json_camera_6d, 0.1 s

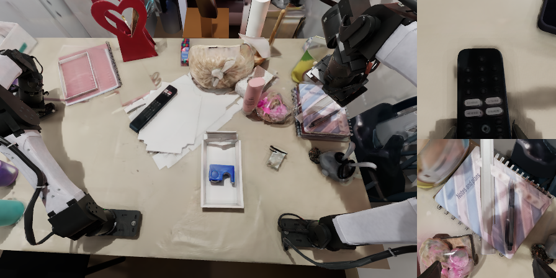R 339 -140 477, 43 9 90, 53 78 -33, 80. L -685 -96 659, -58 57 58, -46 -82 34, 45. Camera 580, -2 -37 -93
{"right": {"position": [0.339, -0.140, 0.477], "rotation": [0.729, -0.623, -0.282, 0.535, 0.777, -0.332], "gripper": 0.080}, "left": {"position": [-0.685, -0.096, 0.659], "rotation": [-0.671, 0.064, -0.739, -0.458, -0.820, 0.344], "gripper": 0.045}}

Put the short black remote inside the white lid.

{"right": {"position": [0.339, -0.139, 0.477], "rotation": [0.729, -0.623, -0.282, 0.535, 0.777, -0.333], "gripper": 0.080}, "left": {"position": [-0.684, -0.098, 0.657], "rotation": [-0.679, 0.070, -0.730, -0.455, -0.821, 0.345], "gripper": 0.036}}
